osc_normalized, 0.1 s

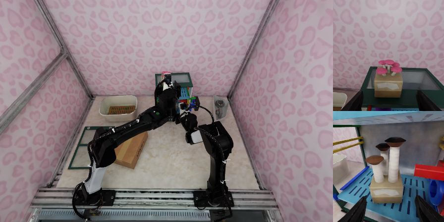R 496 -130 128, 91 41 -7, 41 -91 -3, 71. L 464 -64 378, 100 8 3, 8 -100 6, 77. Camera -145 -62 880, 64 0 -77, 1 -100 0

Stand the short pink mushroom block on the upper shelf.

[-0.072, -0.054, -0.006, -0.002, 0.005, 0.036, -0.56, -0.005, 0.003, -0.005, 0.004, -0.001, 0.003, -0.68]
